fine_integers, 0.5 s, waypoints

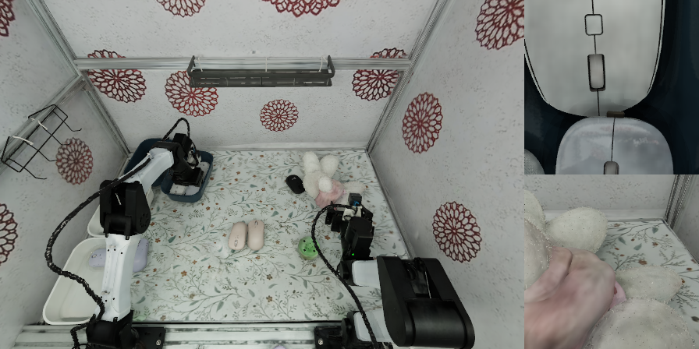R 361 -346 123, 95 -18 -24, -17 -98 7, 91. L 528 208 34, 18 -14 -97, -20 -97 10, 54. Camera -59 -62 796, 64 0 -77, -1 -100 0
36122,-34601,12311,23519,-1427,18286,9100,52768,20788,3373,29905,-2846,2923,5404

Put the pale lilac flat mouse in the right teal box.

36134,-34610,12339,23512,-1441,18299,9100,52800,20840,3263,29887,-2713,3007,4208
